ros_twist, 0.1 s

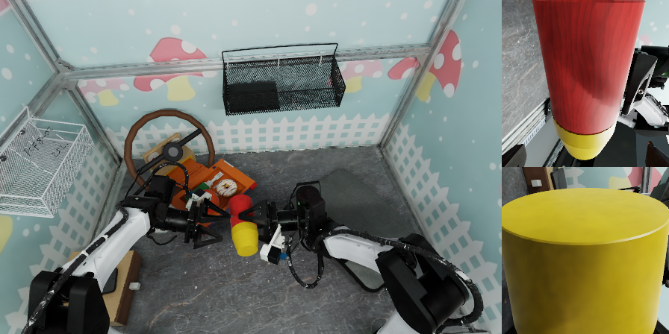R 299 23 200, 3 99 -11, 11 11 99, 70. L 281 87 221, -10 -96 -28, 16 -29 94, 90. Camera -50 1 861, 64 0 -77, -4 -100 -3

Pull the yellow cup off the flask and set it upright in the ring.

right_twist: {linear: {x: 0.000, y: 0.000, z: 0.000}, angular: {x: 0.00, y: 0.00, z: 0.00}}
right_gripper: {position: 0.028}
left_twist: {linear: {x: -0.024, y: -0.093, z: -0.031}, angular: {x: 0.00, y: 0.00, z: 0.00}}
left_gripper: {position: 0.092}
